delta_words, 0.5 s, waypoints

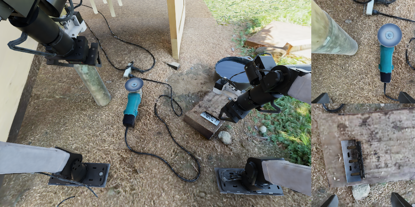R 273 445 293, -20 95 24, 76 0 65, 69. L -236 253 363, 2 88 47, 100 1 -6, 92. Camera 586, -2 79 61, 100 2 0

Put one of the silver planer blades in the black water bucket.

R left 21 down 20 near 4 ccw 7 tipleft 1 close 1
